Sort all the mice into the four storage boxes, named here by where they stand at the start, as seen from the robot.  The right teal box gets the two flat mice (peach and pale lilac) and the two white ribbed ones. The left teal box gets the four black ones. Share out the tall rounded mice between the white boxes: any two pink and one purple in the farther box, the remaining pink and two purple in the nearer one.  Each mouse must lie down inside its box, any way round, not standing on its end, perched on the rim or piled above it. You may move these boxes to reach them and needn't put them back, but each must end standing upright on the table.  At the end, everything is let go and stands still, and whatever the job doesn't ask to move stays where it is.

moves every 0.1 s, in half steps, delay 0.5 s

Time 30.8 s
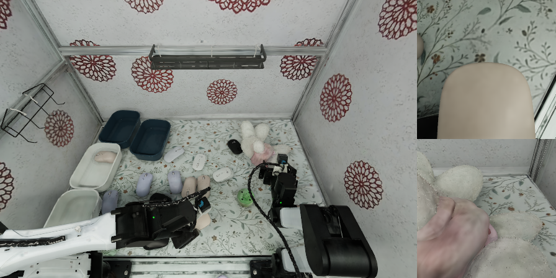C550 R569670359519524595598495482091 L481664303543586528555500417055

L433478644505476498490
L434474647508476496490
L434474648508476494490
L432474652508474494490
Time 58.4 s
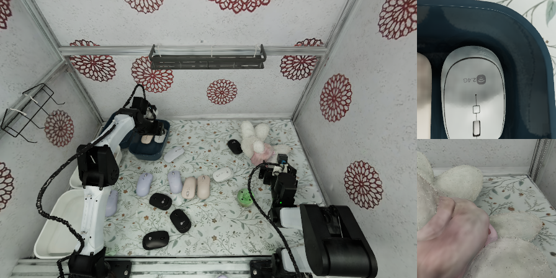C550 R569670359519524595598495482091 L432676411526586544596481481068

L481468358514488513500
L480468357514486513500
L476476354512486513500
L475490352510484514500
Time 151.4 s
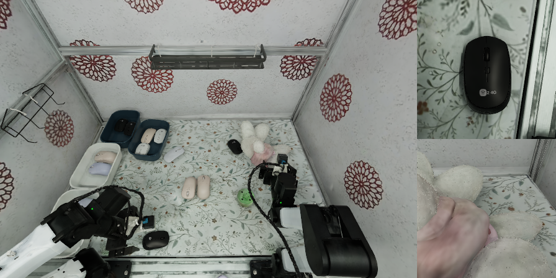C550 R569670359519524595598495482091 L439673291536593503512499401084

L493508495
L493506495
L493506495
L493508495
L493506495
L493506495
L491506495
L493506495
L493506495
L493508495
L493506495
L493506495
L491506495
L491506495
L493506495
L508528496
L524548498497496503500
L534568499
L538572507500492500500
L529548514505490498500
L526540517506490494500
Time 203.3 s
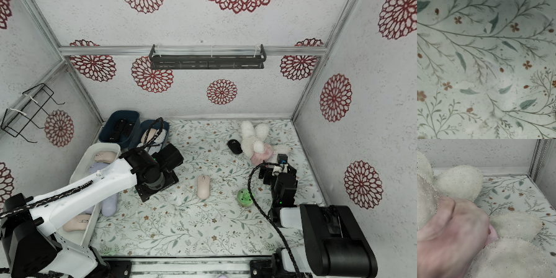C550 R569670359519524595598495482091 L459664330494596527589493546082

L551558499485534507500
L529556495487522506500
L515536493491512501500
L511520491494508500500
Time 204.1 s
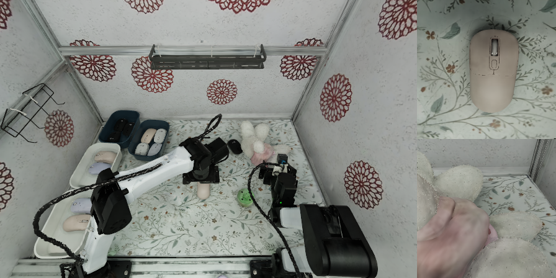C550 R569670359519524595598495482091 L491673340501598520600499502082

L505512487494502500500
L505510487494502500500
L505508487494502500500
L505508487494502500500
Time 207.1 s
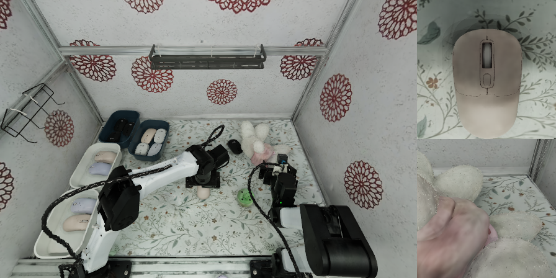C550 R569670359519524595598495482091 L492687341500599516600500498082

L497524514
L496524511
L494524511
L496524511
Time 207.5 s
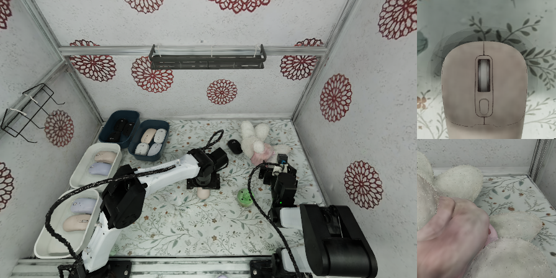C550 R569670359519524595598495482091 L492692342501599517600499498082

L494518511
L494512511
L492506510
L492506510
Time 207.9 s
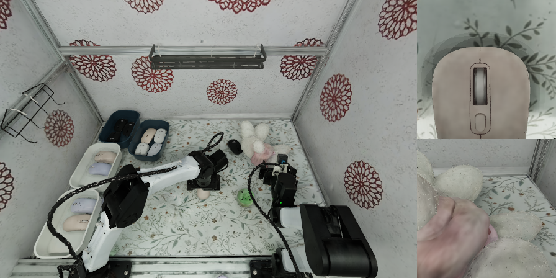C550 R569670359519524595598495482091 L493695343502599517600499498082

L493506508
L493506508
L493506508
L493506508
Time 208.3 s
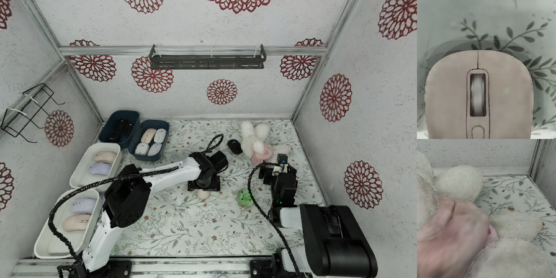C550 R569670359519524595598495482091 L493697343502599517600498498082

L493506508
L493506508
L493506508
L493504508
L493504508
L494504506
L494504504
L496504505
L494504504
L494504504
L494504504
L494504504
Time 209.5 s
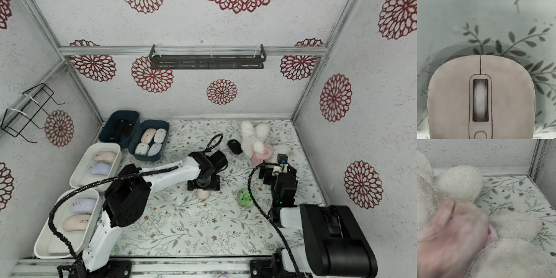C550 R569670359519524595598495482091 L492697344502598517600498498082

L494504504
L497504503
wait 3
L500502500500500500462
L500500500500500500462
L500500500500500500479
L500500500500500500488
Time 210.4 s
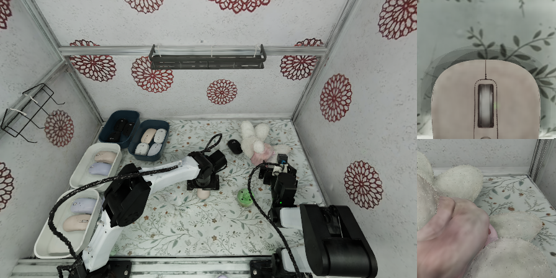C550 R569670359519524595598495482091 L492697344502598517600498499082

L500500500500500500487
L500500500500500500488
L499470497
L499442496
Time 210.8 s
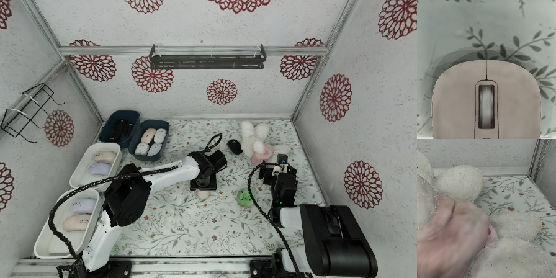C550 R569670359519524595598495482091 L492698344502598517600498499058

L500392494
L503344492
L482318490504494495490
L455310482503486497490
L396348481500468500490
L353384489500450500490
L322428495500438500490
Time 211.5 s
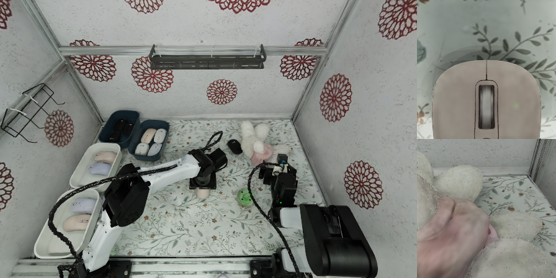C550 R569670359519524595598495482091 L492690344501599516600499499058

L318456500500432500490
L331468505503432499490
L342470511508434496490
L342468515512434496490
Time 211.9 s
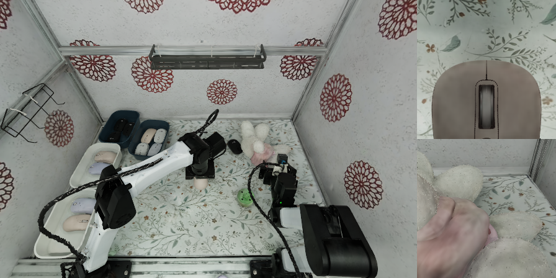C550 R569670359519524595598495482091 L483669344501599517600498508058

L340468515514434496490
L340468516513436498490
L340470515513436500490
L340472515510438501490
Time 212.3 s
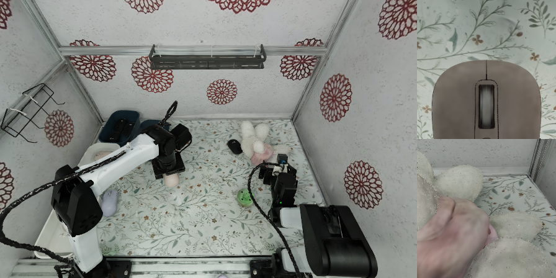C550 R569670359519524595598495482091 L453668344492599511591502542058

L340474510510438501490
L338474509509438503490
L339474506509438503490
L343476507509440505490
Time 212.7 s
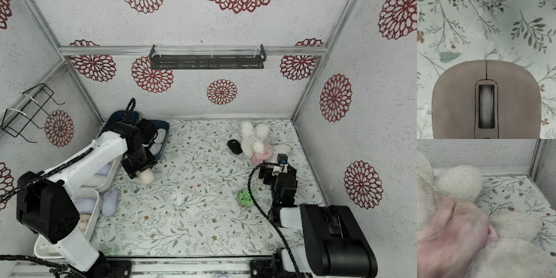C550 R569670359519524595598495482091 L426667346490599509570501571058

L346478512509442505490
L365492517506450506490
L383506513504456506490
L423518509502470505490
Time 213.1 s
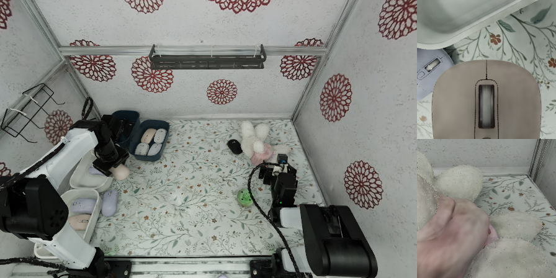C550 R569670359519524595598495482091 L399667348488599505541501591058

L452520511504480506490
L476508513506490506490
L489496509506494506490
L494492504504496506490
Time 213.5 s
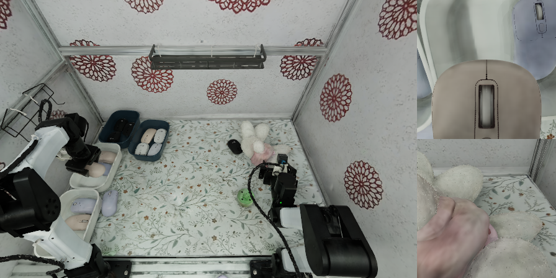C550 R569670359519524595598495482091 L376668349486599502513500599058

L496492501502496505490
L496492499502496505490
L497492497501496504490
L497490497501496504490
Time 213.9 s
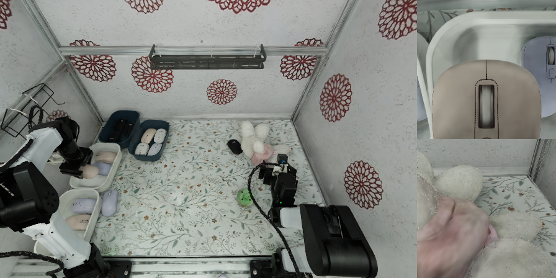C550 R569670359519524595598495482091 L370672350486599502507499600058

L497488497501496504490
L497488497501496504490
L497488497501496504490
L497488497501496504490
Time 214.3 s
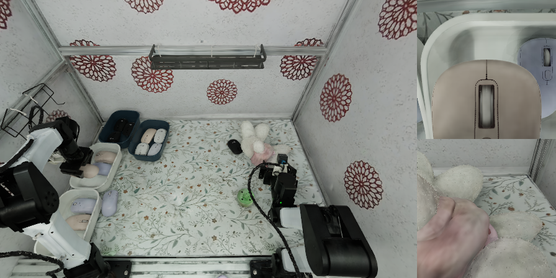C550 R569670359519524595598495482091 L370672350486599502507498600058

L497488497501496504490
L497490497
L497490497
L498490499
L498490499
L500490500
L500490500
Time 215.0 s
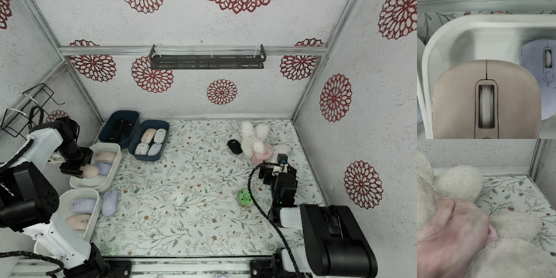C550 R569670359519524595598495482091 L370672350485599502505499600058

L500490500
L500490500
L500490500
L500490500
L498490499
L497490501
L497490501
L499490504
L499490504
L502516505
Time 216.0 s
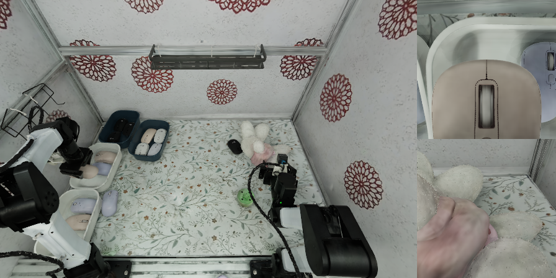C550 R569670359519524595598495482091 L370672350484599501505500600058

L504542506505500498490
L504568506
L506580506504500495490
L503558516506500496490
L502556520508500496490
L502556518506500496490
L505560510
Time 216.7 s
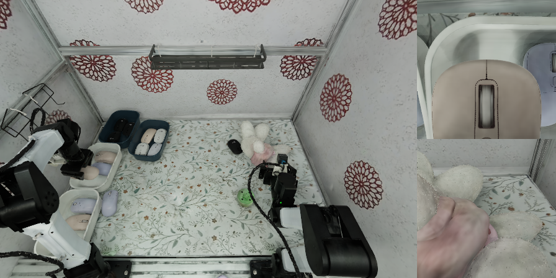C550 R569670359519524595598495482091 L370677348485599500504501600058

L505556510
L505548510
L506540508
L504538506
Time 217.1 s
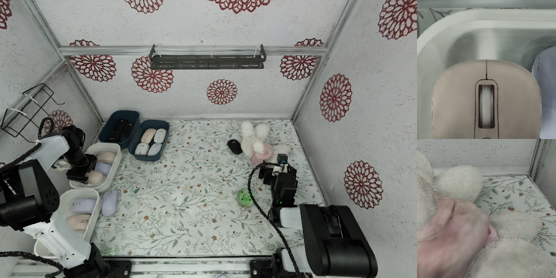C550 R569670359519524595598495482091 L370684349485599502504499600058

L505538504
L505538504
L506538502
L506532502
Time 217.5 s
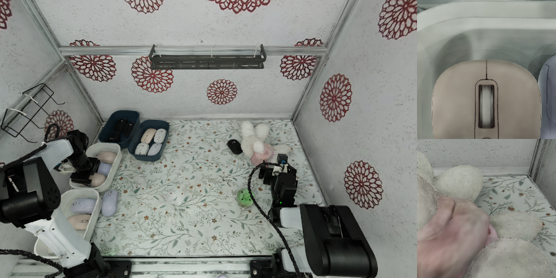C550 R569670359519524595598495482091 L370690350485599502504499600058

L506526500
L504522499
L507520498
L508520496
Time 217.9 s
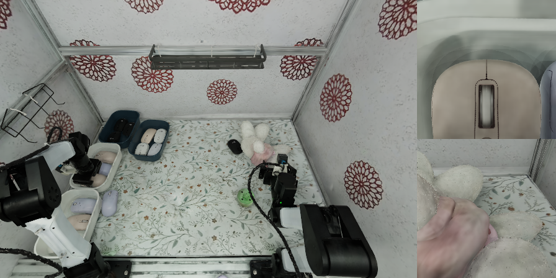C550 R569670359519524595598495482091 L370693350485599502504498600058

L506520496498500493490
L506520496498500493490
L508520496
L508520496
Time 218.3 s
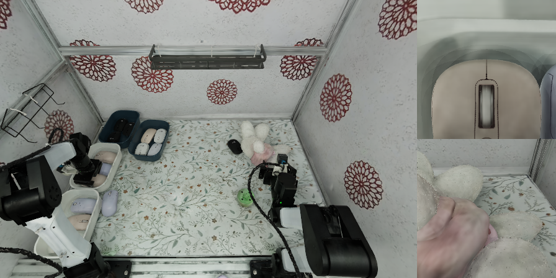C550 R569670359519524595598495482091 L370694351484599503504498600058

L508520496
L506520496
L506520496
L505516498
L504512499
L503512499
L503512499
L503510499
L503510499
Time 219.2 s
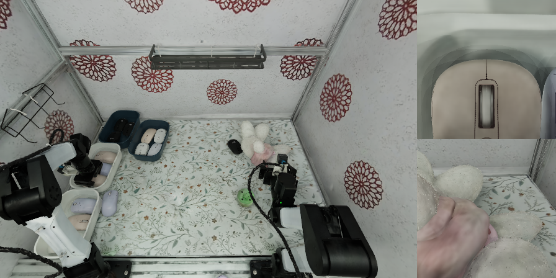C550 R569670359519524595598495482091 L370695350486599503504498600058

L503512499
L503512499
L503512499
L503510499
L503510499
L503508499
L503508499
L503508499
L503508499501500498514
L503508497501500498509
L503508497501500498506
L503506499
L503504499
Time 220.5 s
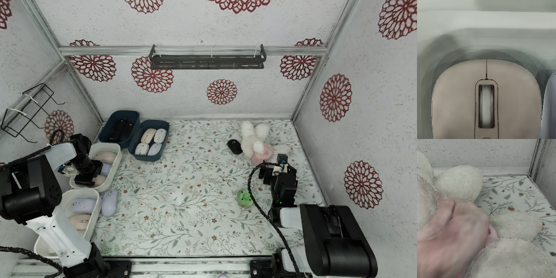C550 R569670359519524595598495482091 L370695351486599503504498600058

L503504499
L503504499
R496470488498500499477 L503474497
R491442476498498499477 L505444498
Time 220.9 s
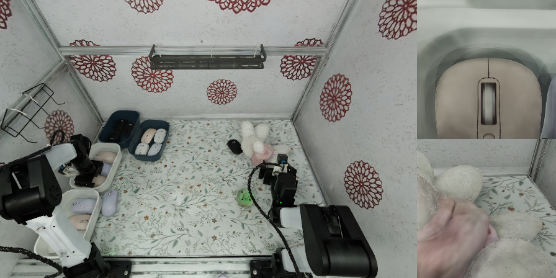C550 R569670359519524595598495482091 L370696350486599503504498600067

R467404484482492498486 L507394498
R444394497460484494500 L508350501
R415442532428478488500 L522330484501512504500
R406512544402474479500 L539336461495524507500
R404576558386476469500 L564388425485548514500
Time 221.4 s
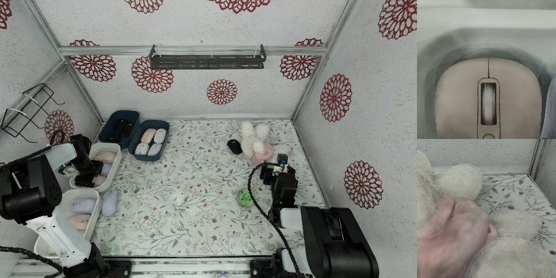C550 R569666357518523595598495482070 L371695350487599502504499600067

R408604557382478461500 L574430407478566522500
R412596552390480456500 L573466400478578528500
R416566553403480451500 L565482404482582534500
R425584552410484450500 L557486416489584537500
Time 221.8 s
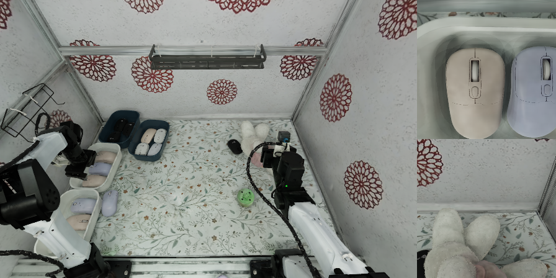C550 R556637366508529595599492495068 L371673352485599506506495600067

R436612544410486448500 L553484427498584537500
R465636515420490455500 L551486437504584537500
R489640496431494461500 L550490441508584537500
R512614472447498471500 L548498447511582536500
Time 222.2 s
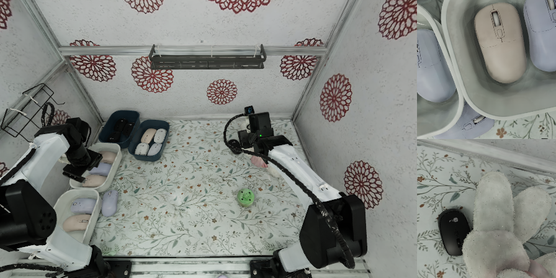C550 R538647385505571570596477516068 L384665338477597504540506592067

R514580477463498479500 L549504451514580534500
R515546474476498485500 L541518468515570531500
R514522479484498490500 L535530478515562529500
R511512481488500492500 L517538500514540522500
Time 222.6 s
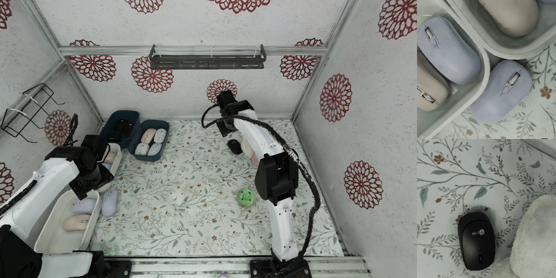C550 R525664398516588544589468532068 L395665324466593515574516566067

R510510484490500492500 L506540515512524515500
R509510486492500493500 L502520526513512506500
R509514486490500492500 L502504524511508504500
R509516486490500492500 L501494522510504501500
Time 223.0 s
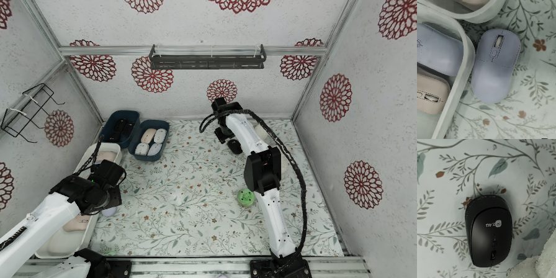C550 R525673397521592533587467537068 L404669315464587533591525532067

R509516486490500492500 L499494515508504503500
R511518487492500493500 L497494509507502505500
R508518488492500493500 L497494509505502504500
R508518488492500493500 L495496507505502504500
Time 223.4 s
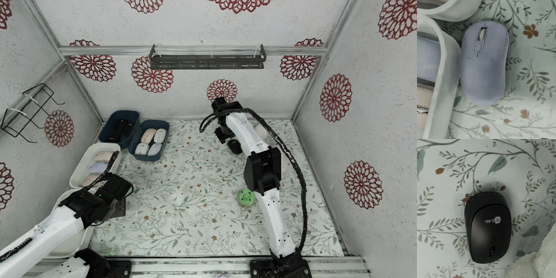C550 R526672397521592533587467537068 L405675315464585539593529524067

R508514488492500493500 L497496508505502504500
R510514489492500493500 L497496508505502504500
R508514488492500493500 L497496508505502504500
R508514488492500493500 L498496506
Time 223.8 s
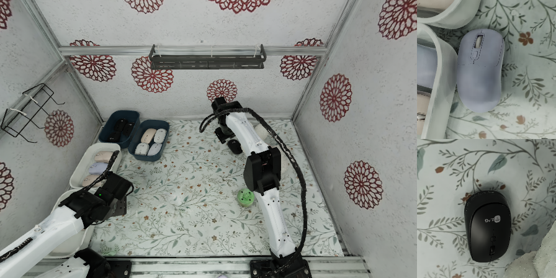C550 R526673397521592532587467537068 L405674316464584540593529524067

R508514488492500493500 L498496506
R510514489492500493500 L496498505
R508514488492500493500 L497498503
R508512490493500495500 L499498504
R507510492495500496500 L499498504
R506510494495500496500 L499498504
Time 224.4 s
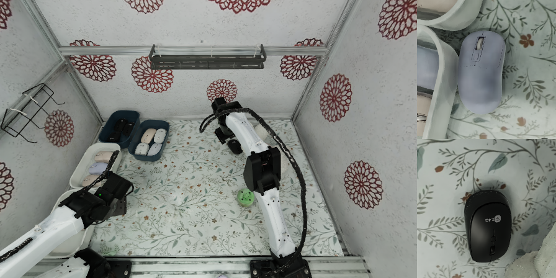C550 R526672397521592532587467537068 L405674317463584541593529524067

R505510493495498496500 L499498504
R505510493495498496500 L499498504
R505510493495498496500 L499498504
R503510492495500496500
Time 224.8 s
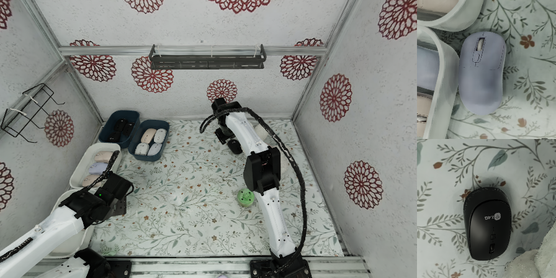C550 R526673396522592531587467537068 L405674317463583541593529524067

R503510492495500496500
R505510493495500496500
R506510494495500496500
R505510493495500496500
R505510493495500496500
R502532507499502497500 L490522503
R502552520503502499500 L483548507499502502500
R504576531504504499500 L475568512
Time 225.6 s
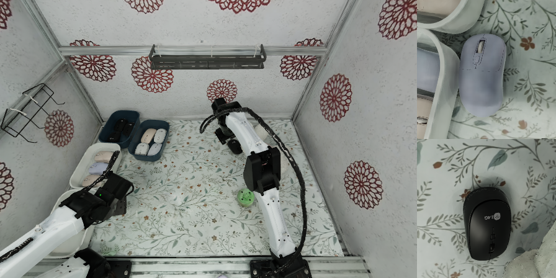C550 R526673396522592531587467537068 L405674317463583542592530524067

R506584538 L475568523500506500500
R505562534506502500500 L488544528504506499500
R513554530503502499500 L495536534506508496500
R521544524 L498530535506508494500
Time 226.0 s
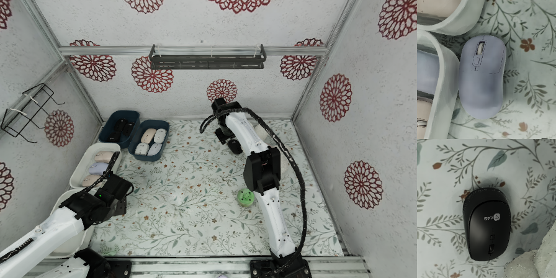C550 R526675397522592532587466537068 L403677317462583541592531524067

R522542527 L494534530505504493500
R522540522 L497532527503506492500
R516526516 L505520523505506493500
R512520513498502499500 L505514521505506493500
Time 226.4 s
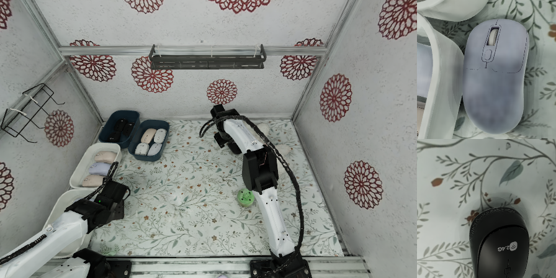C550 R525685400522592533587466536068 L398687317459582540591534523067

R513518511 L504514518505504493500
R514522509 L501518515502502494500
R518526504494500498500 L500520513500502494500
R517524506 L500520513500502494500
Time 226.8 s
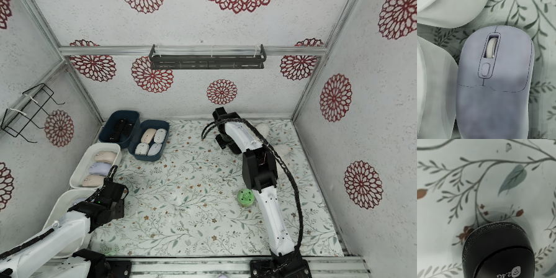C550 R528691403523592533587466536068 L395692320459582541591534523067

R514524507 L500518513500502494500
R513518506 L501516509
R509512505 L504510508
R507508505 L504506506
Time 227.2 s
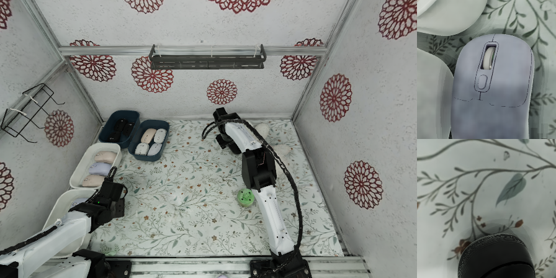C550 R528693405523592533587466535068 L394694321460581542592533522067

R507508505 L505506504
R508508503 L505506504
R508508503 L505506504
R508508503 L505506504
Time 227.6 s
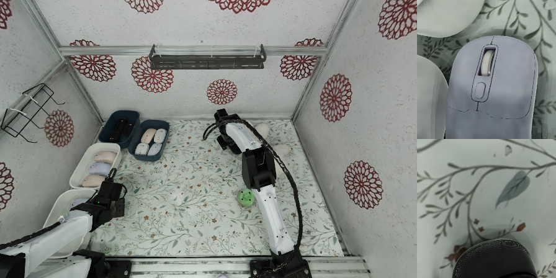C550 R530695405523592532587465536068 L394695322461582542592533522067

R508508501 L506506502
R508508501 L506506502
R508508501 L506506502
R508508501 L506506502
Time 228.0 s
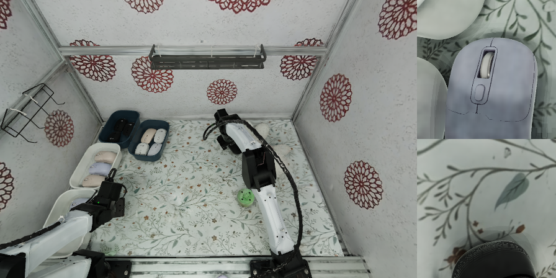C550 R530695405523592532587465536068 L394695323461582543592533522067

R508508501 L506506502
R506508500 L506506502
R506508500 L506504502
R504508499 L504504501
R504508499
R506508500
R504508499
R506508500
R506508500
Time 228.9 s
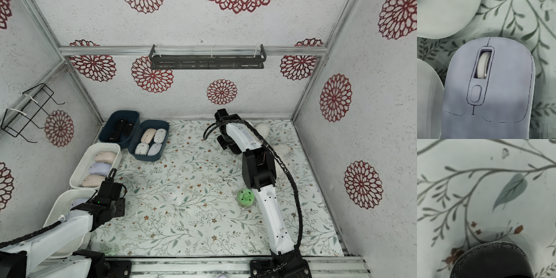C550 R530695405523592532587465536068 L394696323462582542592532521067

R506508500
R504508499
R504508499
R504508499
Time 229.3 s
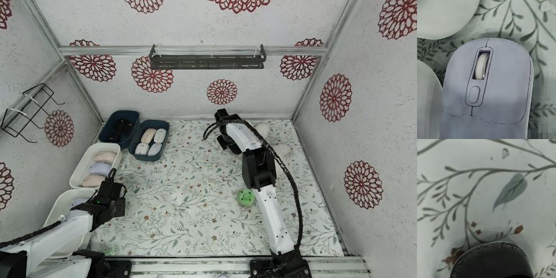C550 R530695405523592532587465536068 L394696323462582542593531521067

R506508500
R504508499
R508510501 L500500500500500500478
R510514501 L500500500500500500478
R510514501 L500500500500500500488
R508514501 L500500500500500500489
R505516498 L500500500500500500489
R504516495
